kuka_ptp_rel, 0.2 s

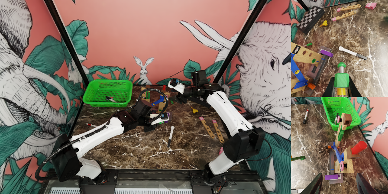R joints 15 93 93 -49 -36 -49, 386 -105 295, 37 70 -61, 93 -32 19, 56. L joints -48 81 66 -29 14 35, 239 -20 222, 28 -68 -68, -96 -13 -26, 20. Camera -122 54 879, 64 0 -77, 1 -100 1

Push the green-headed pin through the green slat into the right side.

R: PTP_REL {A1 -0.40, A2 0.38, A3 0.22, A4 1.11, A5 -0.03, A6 -0.53}
R: GRIP(56.4)
L: PTP_REL {A1 0.07, A2 0.15, A3 0.03, A4 0.40, A5 -0.28, A6 -1.25}
L: GRIP(0.0)
